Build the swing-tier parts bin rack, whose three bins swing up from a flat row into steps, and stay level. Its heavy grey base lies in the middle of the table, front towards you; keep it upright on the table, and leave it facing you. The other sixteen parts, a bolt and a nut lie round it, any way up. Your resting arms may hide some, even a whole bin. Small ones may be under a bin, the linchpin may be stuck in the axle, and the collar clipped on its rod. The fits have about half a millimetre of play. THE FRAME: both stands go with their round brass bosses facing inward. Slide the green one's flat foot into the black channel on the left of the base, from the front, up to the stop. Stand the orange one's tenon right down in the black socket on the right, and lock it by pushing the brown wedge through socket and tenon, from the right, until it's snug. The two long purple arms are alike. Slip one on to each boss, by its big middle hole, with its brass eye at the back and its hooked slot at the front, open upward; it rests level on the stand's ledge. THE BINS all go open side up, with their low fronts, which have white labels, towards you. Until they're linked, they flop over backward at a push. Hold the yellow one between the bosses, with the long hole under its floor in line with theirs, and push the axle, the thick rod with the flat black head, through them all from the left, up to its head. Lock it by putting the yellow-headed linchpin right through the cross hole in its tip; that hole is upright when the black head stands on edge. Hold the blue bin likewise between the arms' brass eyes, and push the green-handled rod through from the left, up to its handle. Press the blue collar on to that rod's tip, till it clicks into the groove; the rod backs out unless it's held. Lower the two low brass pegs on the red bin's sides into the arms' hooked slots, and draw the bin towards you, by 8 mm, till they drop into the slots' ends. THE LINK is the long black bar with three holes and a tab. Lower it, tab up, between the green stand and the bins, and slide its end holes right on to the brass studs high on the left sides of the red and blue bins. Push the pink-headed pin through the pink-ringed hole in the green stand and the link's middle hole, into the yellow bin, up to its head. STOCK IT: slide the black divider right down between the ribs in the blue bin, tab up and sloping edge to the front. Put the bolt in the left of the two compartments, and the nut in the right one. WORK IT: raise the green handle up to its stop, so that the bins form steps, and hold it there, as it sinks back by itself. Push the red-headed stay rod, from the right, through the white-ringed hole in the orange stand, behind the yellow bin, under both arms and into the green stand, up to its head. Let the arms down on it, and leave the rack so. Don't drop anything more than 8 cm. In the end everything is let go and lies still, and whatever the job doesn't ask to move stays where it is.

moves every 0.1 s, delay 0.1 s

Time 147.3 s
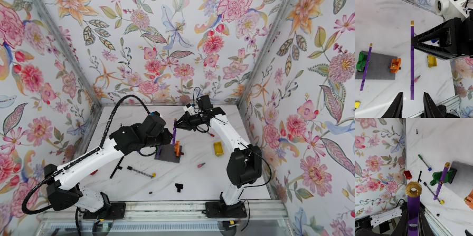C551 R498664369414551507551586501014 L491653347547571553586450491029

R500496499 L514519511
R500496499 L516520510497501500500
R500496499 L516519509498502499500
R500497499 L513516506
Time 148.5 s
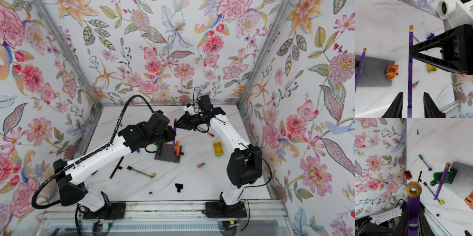C551 R498664369414551507551586502014 L495658353547570554585448492029

R500498500 L507518500497502502500
L507518500497502502500
L507517500497502502500
L507517500497502502500
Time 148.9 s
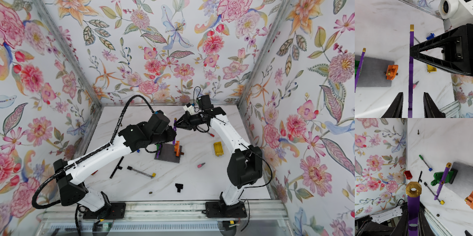C551 R498663369414551508551586502014 L496658353547570554585448492029

L506517500497502502500
L506517500497502502500
L506517500497502502500
L506517500497502502500
L506516500497502502500
L505515500498502502500
L504511500
L503505500
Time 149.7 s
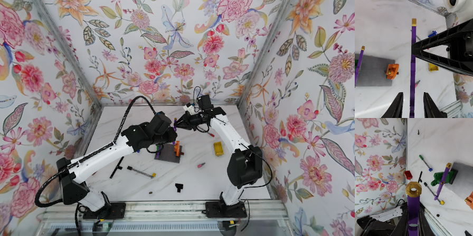C551 R498663369414551508551586502014 L496661353547571552586449492029

L503504500
L502504500
L502504499
L502504499
L502504499
L502504499
L502504499
L502504499
L502504499
L502504499
L502504499
L501504500
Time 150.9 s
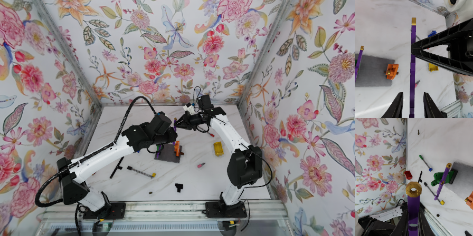C551 R498663369414550508551586502014 L497661353547571552586449492029

L501502500
hold
hold
hold
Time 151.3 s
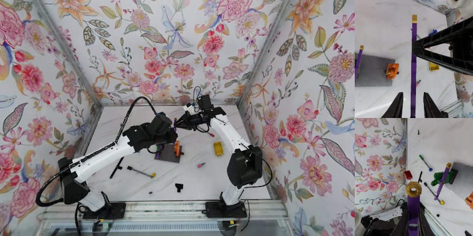C551 R498663369414550508551586502014 L497662353547572551586449492029

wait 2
L500499500500500500470
L500499499500500500470
L500499500500500500488
L501499499500500499495
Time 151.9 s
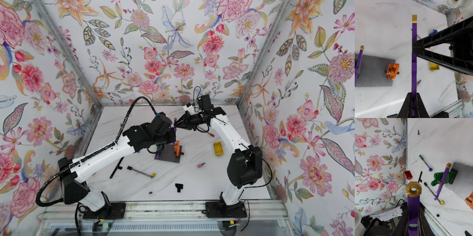C551 R498663369414550508551586502014 L497662353547572551586450492006

L501499499500500499495
L501499499500500499495
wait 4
R501501500
R502501500
R502501500500500500522
R501501500500500500522
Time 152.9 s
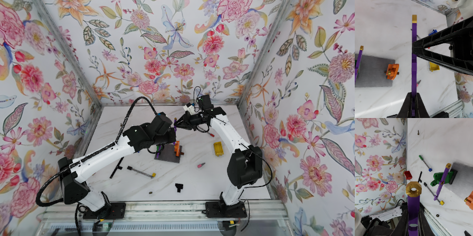C551 R498663369414551508551586503015 L497662353547572552586450491006

R501501500500500500518
R502501500 L499497501
R502501500 L499497501
R502502500 L499497501
R502502500 L499497500
R502502500 L499497500
R505499500 L497512500501500506495
R508498500 L495527500502501511495
R508497500 L494532501502501513495
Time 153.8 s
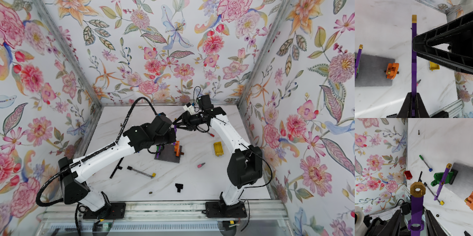C551 R498663369414550508551586503034 L497663353547572551586449492006

R513494498 L491539503503502517495
R519493498 L490541504505502519495
R519495498497501499500 L490534504505502517495
R525496495498502498500 L487535503505502518495
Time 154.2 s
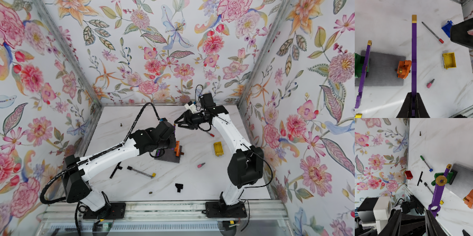C551 R501660370414550509550586505034 L494676352537578550592462490006

R530497493498502497500 L486535504506503519495
R527498493498502498500 L487529504505502517495
R532501492502504495500 L486531503505503518495
R536507490505506492500 L485530502505503518495
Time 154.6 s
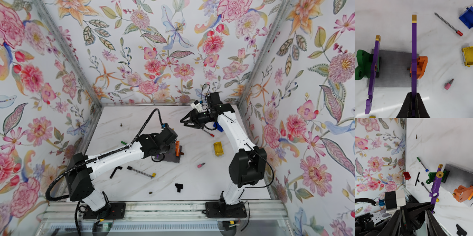C551 R508659370415551511552585504034 L491687352527582550596476487006

R539511489506507491500 L484529501505503518495
R542519489506509488500 L491534500504503516495
R543526491507510486500 L498538500504503514495
R540528492506509486500 L502537500504502512495
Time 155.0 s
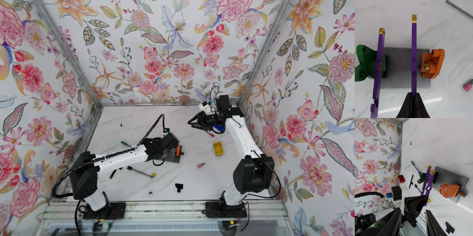C551 R518660369418554519556582507034 L489695351518584551598488484006

R541527493507510485500 L501525501503501509495
R542526494508510484500 L499510503504500506495
R541526492507510484500 L496500505504500504495
R542527491507510483500 L495499504504500504495
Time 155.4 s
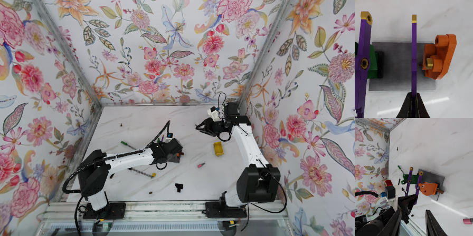C551 R531668365428562531567574506034 L490704350514585551598495482006

R542528490506509483500 L495500503503500505495
R540528489505509484500 L494500502502500505495
R530522492504507487500 L494500502502500505495
R525519492503506488500 L494500502502500505495
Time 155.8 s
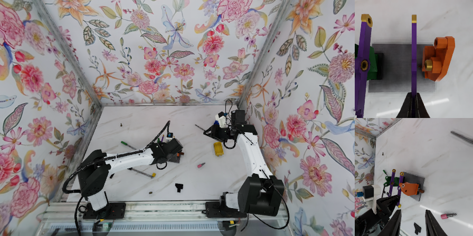C551 R542674362440568541576564505034 L490704350514585551598495482006

R523517493502505489500 L494500502502500505495
R524518492501506490500 L494500502502500505495
R522517492500506491500 L494500502502500505495
R518516492500505492500 L495500501502500505495
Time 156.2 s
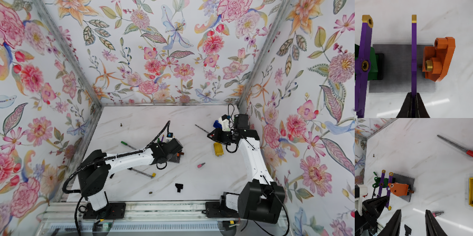C551 R547678361447571546581558504034 L490704351513584552598495482006

R516514493500504493500 L496500501501500504495
R515513494500504494500
R515512494500504494500
R515512493499504494500
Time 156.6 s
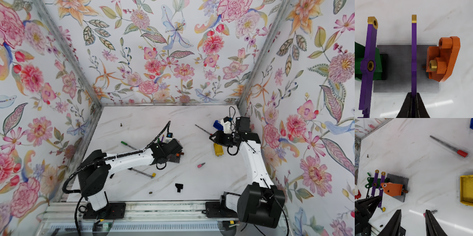C551 R550680360451573548584555503034 L489704351511584553598499482006

R514512493499504495500
R511510494499504496500
R509510495498503496500 L502499501
R507508496498503497500 L502499501
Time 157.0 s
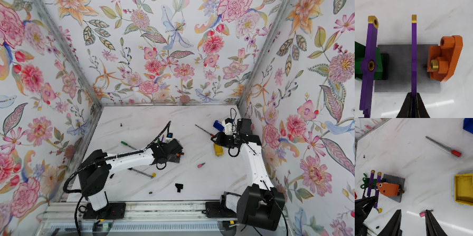C551 R552681359453573549585553502034 L488704351510584553598500482006

R507507496498503497500
R506507496498503497500
R506507496498503498500
R506507496498503498500
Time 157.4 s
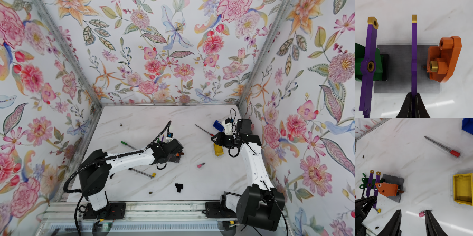C551 R553681359454574549585552502034 L489704351510584553598500482006

R506507496498503498500
R506507496498503498500
R506507495498503498500
R506507495498503498500
R505506496498502498500
R504505497498502498500
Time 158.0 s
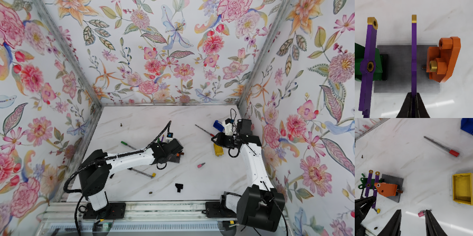C551 R553682359455574550586551502034 L489704351510584553598500482006

R504505497498502499500
R504505497498502499500
R504505497
R504505497
R504505497
R504505497
R503505497
R502504497
R501502498
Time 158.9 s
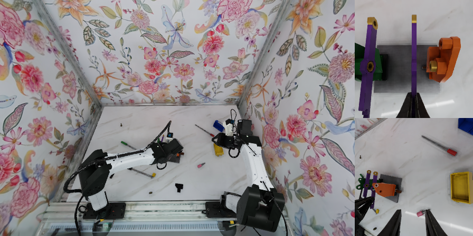C551 R554682358456575549586551501034 L489704351510584553598500482006

R501501498
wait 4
L504499499
L507499498
L509500498
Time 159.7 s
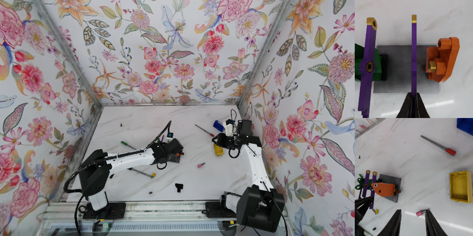C551 R554683358456575549586550500034 L489704351510584553598500482006

L505501498
L503502498
L503501498499498500495
L505501498
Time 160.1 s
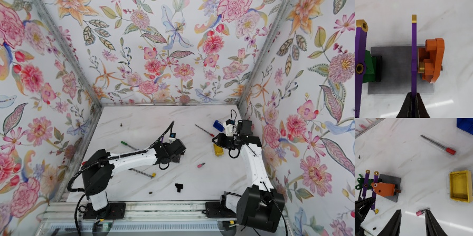C551 R554683358456575549586550500034 L493704351511584553598499480006

L504501498
L502501498
hold
hold
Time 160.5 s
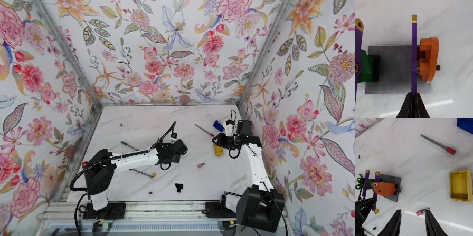C551 R554683358456575549586550500034 L494704350511584553598500480006

hold
hold
L500500500
L502500499
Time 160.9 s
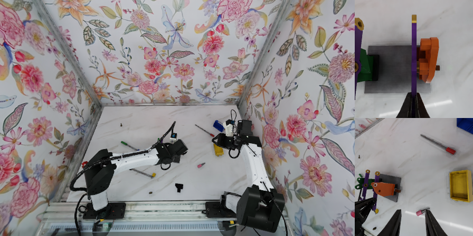C551 R554683358456575549586550500034 L494704350511584553598499481006

L503500499
L503500499
L502500500
L502500500
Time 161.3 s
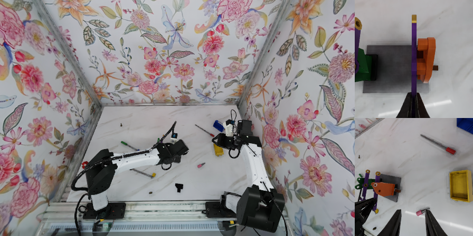C551 R554683358456575549586550500034 L495704350511584553598499482006

hold
hold
hold
hold
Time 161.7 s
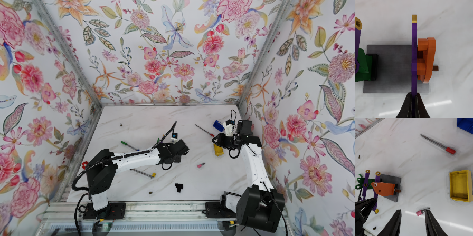C551 R554683358456575549586550500034 L495704350510584553598499482006

L500500500
hold
L500500500500500500515
L500499500500500500515
L500500500500500500512
hold
L498501500
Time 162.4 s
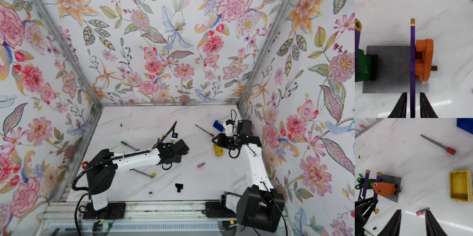C551 R554683358456575549586550500034 L496704350510584553598499482019

L498501500
L497495496
L497489492
L496483488
L494478486
L493480490
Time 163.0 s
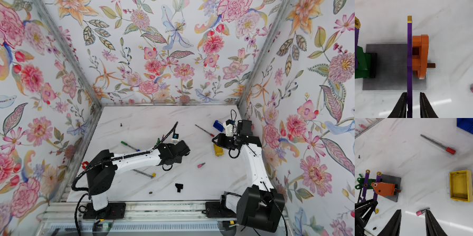C551 R554683358456575549586550500034 L496703348510585552598500481019

L492482495
L493485498
L493487499
L494487500
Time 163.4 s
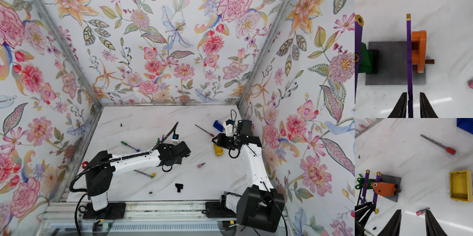C551 R554683358456575549586550500034 L496701346509585552598501481019

L495487500
L495487500
L495487500
L495487500
L495487500
L495487500
L495487500
L495487500
L496489500
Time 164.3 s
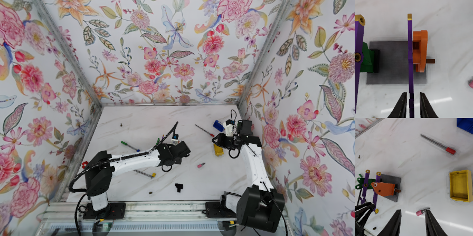C551 R554683358456575549586550500034 L496701346509585552598501482019

L496493501
L497499500
L498503500
L499503500
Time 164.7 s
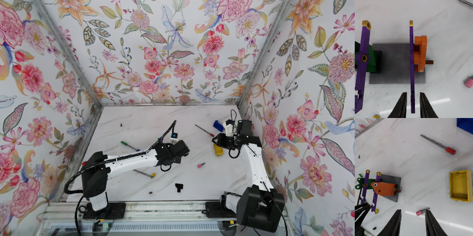C551 R554683358456575549586550500034 L495697346511584553598499482019

L499503500
L498503500
L498503500
L498503500
L499503500
L498503500
L499503500
R494498502500495497509 L489492504497498498500
R489496503501490495509 L480481508495495496500
R485493505501487493505 L473473511494494494500
R483491507502484491500 L467474514492492491500
R483491506502483490500 L465481514491493489500
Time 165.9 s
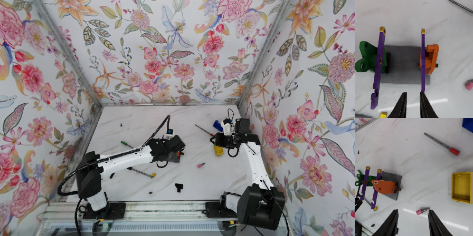C551 R552682358456577547588548504043 L491693348510585552599497486019

R484493505502483490500 L466490512489494489500
R484494504501483490500 L464497509489494489500
R483495503501482490500 L464500505488495488500
R484496503501483490500 L467501502489496488500
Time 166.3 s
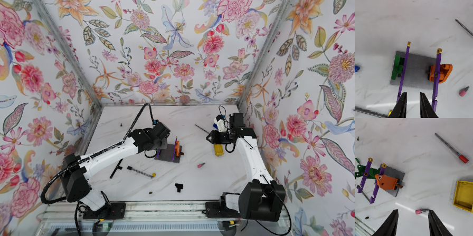C551 R546679360455580541589540521043 L477683356516585550598482500019

R483497502502482490500 L467497501491497487500
R483498502502482490500 L468496500492497486500
R483499502502483490500 L471497499493498486500
R483499503502482490500 L471495497494498485500
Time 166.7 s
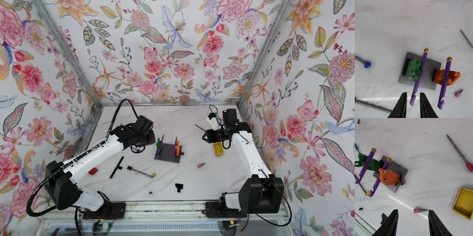C551 R541678361456583535588531536043 L463679358522585547594469512019

R482500502502481490500 L471494496495499484500
R483500502502483491500 L474495495496499484500
R483500501502483491500 L473497496497501486500
R483500501502482491500 L472500496498503487500
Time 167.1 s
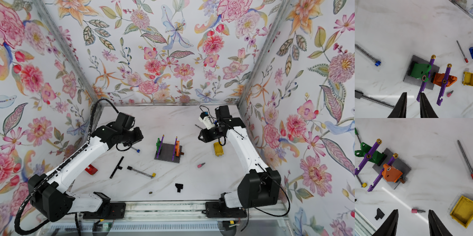C551 R535678362458586529583523551043 L450675358529582548588457521019

R483500502502482491500 L471502497499505489500
R482501501502482491500 L470507498500508493500
R482501499502482491500 L471511499501512496500
R482501499502482491500 L471516499501515499500
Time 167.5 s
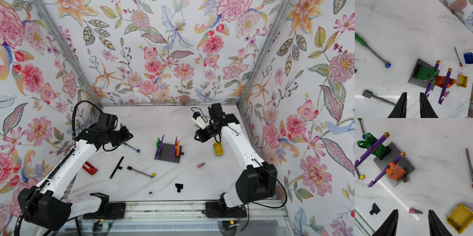C551 R529677362460588525575516564043 L436674359534580550583450524019

R482501499502482492500 L470517497502516500500
R482502498501482492500 L470516495503517499500
R482502498501482492500 L470515494504516499500
R481502497502482491500 L470514492506516499500
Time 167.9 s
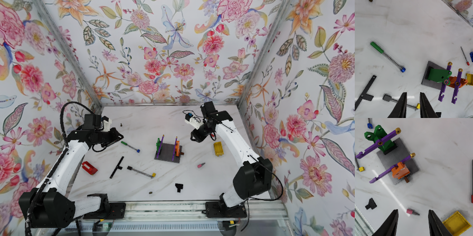C551 R523677362462590521564509576043 L422677359535579550585451518019

R481503496502482491500 L471513490508516498500
R482503496502482491500 L471512490509516498500
R480503496502479491500 L486507493507515497500
R477504495502477490500 L501504496506513497500
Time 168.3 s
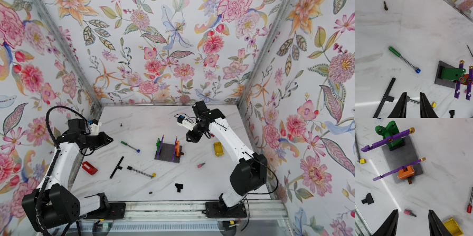C551 R518677361465592517552504585043 L410680357536578551587452512019

R474504492502475489500 L511504498503511496500
R473505490502474489500 L511504499502508495500
R474505489502474489500 L510505499501507495500
R476505489503474489500 L509505499500506495500
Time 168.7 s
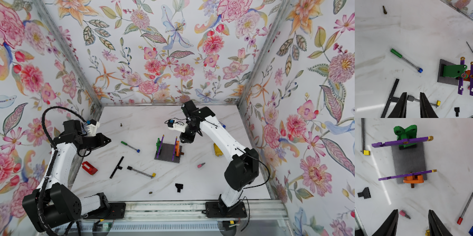C551 R508677359470595513529496596043 L407680356538576553588453504019

R476506488503473488500 L510505499500505495500
R476506487503473488500 L509505500500505495500
R476507486502473488500 L509505500500505495500
R477507485502474488500 L508505500500505495500
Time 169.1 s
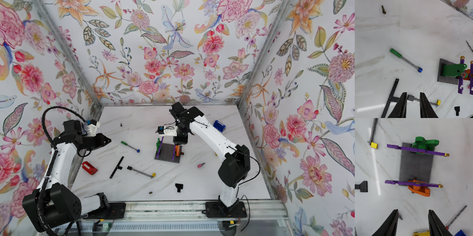C551 R498678356476596510503490599043 L407680356538576552588453503019

R478508484502474488500 L508505500500505495500
R479508483502473488500 L508505500500504495500
R479508482502473489500 L509505500500504494500
R479508482502473488500 L509505500500504494500
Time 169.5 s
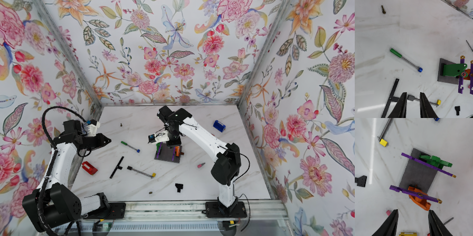C551 R489678352481598509477487596043 L407680355538576552589454503019

R480508480502473488500 L509505500500504495500
R480509480502473488500 L509505500500504495500
R482511478502473488500 L508505500500504495500
R482512478502473488500 L508505500500504495500
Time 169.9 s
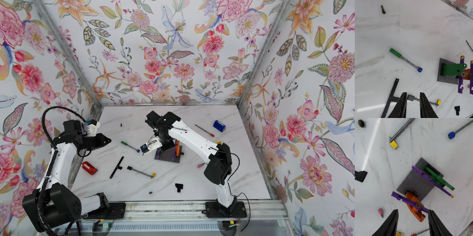C551 R481679346487599509452485586043 L407680355538576552588454503019

R482522479502474488500 L508505500500504495500
R481531481502475488500 L508505500500504495500
R486531486502480490500 L508505500500504495500
R487537488502482490500 L508505500500504495500
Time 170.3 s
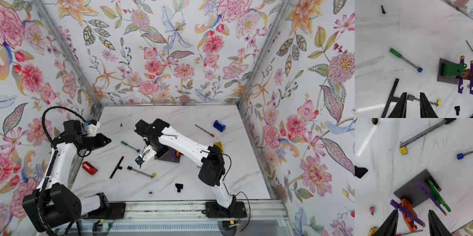C551 R474684339493599510431488572043 L407680355539576552588453503019

R487541488502482491500 L507504501500504495500
R485543487502482491500 L505504501500503496500
R485546484502481491500 L503502502
R485546484502480492500 L502501501
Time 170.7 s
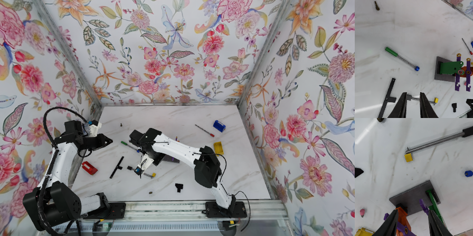C551 R470694335498599512420491559043 L409681355543575551587450500019

R488544484502481493500 L501501502
R491532490502486494500 L501501502
R494529492502489495500 L501501502
R496527494502491496500 L500501502
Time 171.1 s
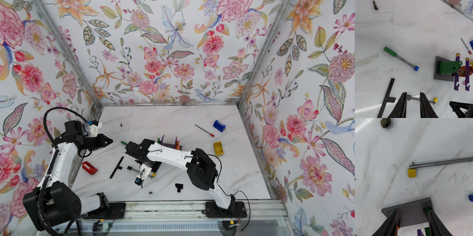C551 R466704330501599513412495547043 L410681355544574551586450500019

R499529493501492495500 L500501502
R499526493500493495500 L500501502
R498523494500493495500 L501501502
R499521493500494495500 L500501502
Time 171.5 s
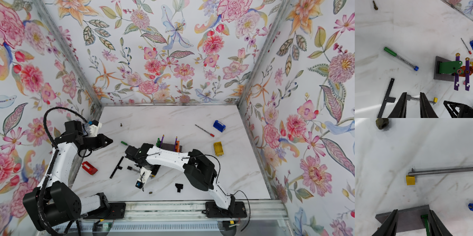C551 R465710329500599515409494542043 L410681355544574551586449500019

R501521493500494495500
R502521493500495495500
R503520493499495494500 L500501502
R502520493499495494500 L500501502
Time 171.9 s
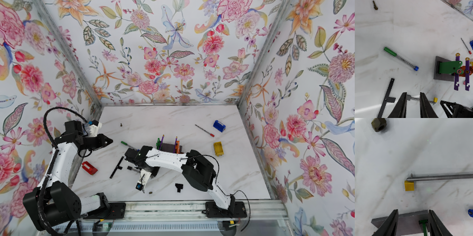C551 R464713328500599515408494539043 L410681355544574550586449500019

R503517494499495494500 L500501501
R504514494499496495500
R505512494499497495500
R505511495499497495500
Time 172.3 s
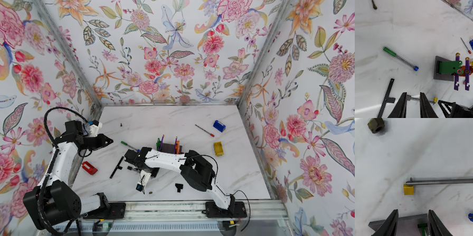C551 R463715328500599516408494538043 L410681355544574550586449499019

R504510495499497495500
R504510495499497495500
R505510495499497495500
R505510495499497495500
R505510494499497495500
R505510494499497495500
R505510494499497495500
R505509494499497495500
R505509494499497495500
R505509494499497494500
R505509494499497494500
R505509494499497495500
R505509495499497495500
R506509495499497495500
R505509495499497495500
R505509494499497495500
R505509495499497495500
R505509495499497495500
R505509495499497495500
R505509495499498495500
R505509495499498495500
R506515496499498495500
R507520497499498495500
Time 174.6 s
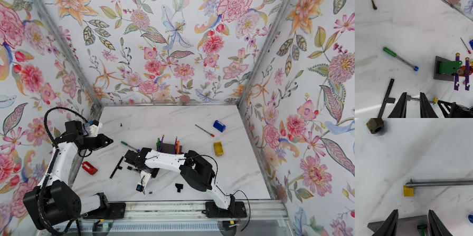C551 R463716327500599516407494537043 L410681355544574550586449499019

R507522497499498495500
R506522499499499496500
R504519500499499497500
R504517501499499497500
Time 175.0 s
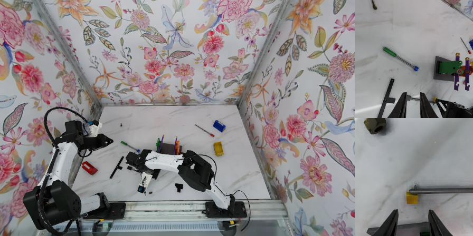C551 R464720327502599515407496537043 L410681355544574550586449499019

R503516501499499497500
R504517500499499497500
R505518499499499497500
R505515499499499496500
